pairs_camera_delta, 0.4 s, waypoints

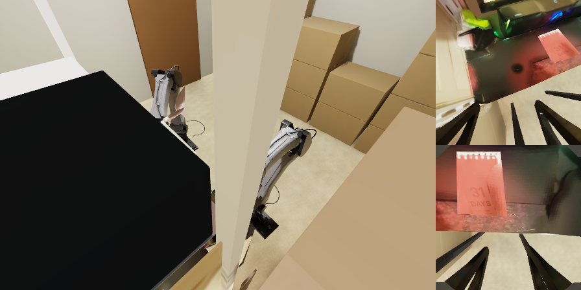R -273 148 881, -26 84 48, -70 -51 51, 65. L -51 279 647, -56 72 41, -37 -66 65, 90. Camera 1162, 0 -70 -71

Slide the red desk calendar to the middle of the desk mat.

R: position x=-5 y=-25 z=+10 rotation rx=-0.4 ry=-3.7 rz=-2.3 grip=+1 | L: position x=+0 y=+0 z=+0 rotation rx=+0.1 ry=-0.1 rz=+0.0 grip=-1
